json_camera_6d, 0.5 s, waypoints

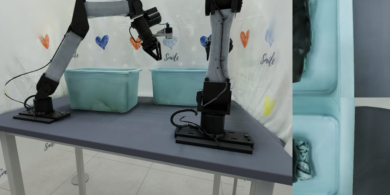R 332 -188 802, 4 82 57, 97 10 -21, 67. L 57 -186 783, 49 87 11, -24 25 -94, 65. Camera 214, 0 -98 -21
{"right": {"position": [0.332, -0.188, 0.802], "rotation": [0.228, -0.560, 0.797, 0.973, 0.096, -0.212], "gripper": 0.067}, "left": {"position": [0.057, -0.186, 0.783], "rotation": [0.839, -0.433, -0.329, -0.239, 0.250, -0.938], "gripper": 0.065}}

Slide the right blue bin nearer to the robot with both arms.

{"right": {"position": [0.338, -0.121, 0.833], "rotation": [0.244, -0.382, 0.891, 0.970, 0.109, -0.219], "gripper": 0.066}, "left": {"position": [0.075, -0.113, 0.792], "rotation": [0.839, -0.429, -0.335, -0.247, 0.247, -0.937], "gripper": 0.066}}
